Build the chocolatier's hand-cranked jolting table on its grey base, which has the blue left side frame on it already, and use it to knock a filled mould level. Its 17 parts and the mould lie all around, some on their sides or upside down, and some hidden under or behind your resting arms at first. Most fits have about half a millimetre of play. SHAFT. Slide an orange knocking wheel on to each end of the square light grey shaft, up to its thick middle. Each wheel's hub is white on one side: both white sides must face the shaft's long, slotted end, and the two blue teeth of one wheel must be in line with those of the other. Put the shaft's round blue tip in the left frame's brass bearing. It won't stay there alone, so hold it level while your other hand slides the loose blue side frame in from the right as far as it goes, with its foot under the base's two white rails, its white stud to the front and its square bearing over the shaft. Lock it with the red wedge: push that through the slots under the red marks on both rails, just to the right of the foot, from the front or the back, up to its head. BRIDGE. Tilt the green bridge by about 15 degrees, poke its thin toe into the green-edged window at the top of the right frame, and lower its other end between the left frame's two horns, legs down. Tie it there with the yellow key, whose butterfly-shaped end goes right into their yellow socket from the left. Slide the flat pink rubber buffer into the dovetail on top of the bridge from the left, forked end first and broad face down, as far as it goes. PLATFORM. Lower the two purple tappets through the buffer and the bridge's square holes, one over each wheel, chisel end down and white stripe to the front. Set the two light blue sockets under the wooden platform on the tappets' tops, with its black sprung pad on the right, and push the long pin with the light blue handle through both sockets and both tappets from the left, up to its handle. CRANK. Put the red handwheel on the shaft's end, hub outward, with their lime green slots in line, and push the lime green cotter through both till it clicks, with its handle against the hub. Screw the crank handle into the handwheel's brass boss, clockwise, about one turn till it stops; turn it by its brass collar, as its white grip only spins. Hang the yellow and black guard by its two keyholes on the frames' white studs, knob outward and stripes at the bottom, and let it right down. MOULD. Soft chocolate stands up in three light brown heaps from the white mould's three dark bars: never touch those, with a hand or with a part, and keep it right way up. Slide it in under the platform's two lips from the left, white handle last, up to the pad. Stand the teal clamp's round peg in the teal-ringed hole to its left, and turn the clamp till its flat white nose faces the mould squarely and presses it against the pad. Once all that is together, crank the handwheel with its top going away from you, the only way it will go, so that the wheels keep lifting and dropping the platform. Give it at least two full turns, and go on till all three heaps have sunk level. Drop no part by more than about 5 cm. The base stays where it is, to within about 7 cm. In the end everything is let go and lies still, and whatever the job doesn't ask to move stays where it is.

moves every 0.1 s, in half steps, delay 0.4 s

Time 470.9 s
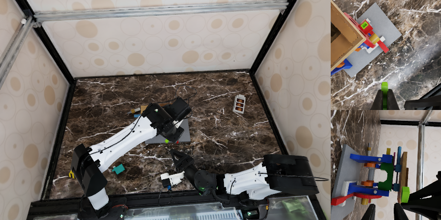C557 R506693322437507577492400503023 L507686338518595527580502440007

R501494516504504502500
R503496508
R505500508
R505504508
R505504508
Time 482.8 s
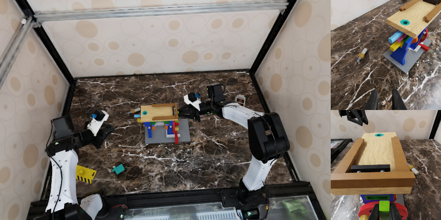C557 R512694367404526493495507600011 L443683344560551562572499431020

R500494504
R500494504
R500498502
hold
hold
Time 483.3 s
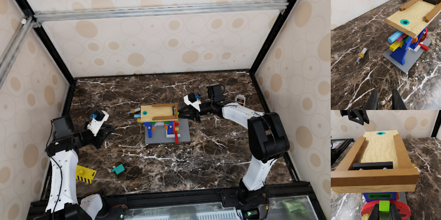C557 R512694367404527493494507600011 L443684344560551562572499431020

R498504500
R498508500
R498510500
R498514500
R498514500
R498514498
R498514496
R498514496
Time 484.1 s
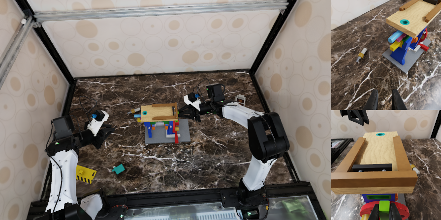C557 R512694367404527493494506600011 L443684344560551562572499431020

R498514496
R500516494
R500514494
R500514494
R500510496
